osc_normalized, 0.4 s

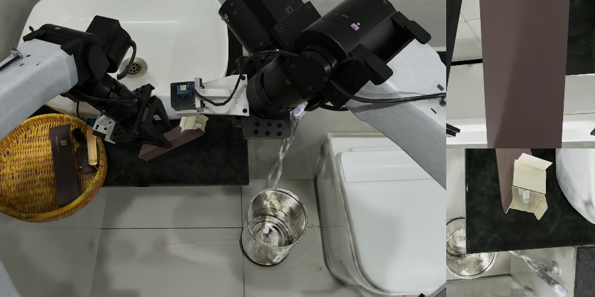R 297 -31 272, 33 31 -89, 93 5 36, 18. L 337 96 138, -12 -62 -78, 98 -19 -1, 27. Camera 0 -2 701, 49 -1 -87, 0 -100 1

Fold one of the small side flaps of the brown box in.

[-0.002, 0.001, -0.009, 0.017, 0.009, -0.009, 0.64, 0.001, -0.004, -0.001, 0.014, -0.021, 0.002, 0.48]
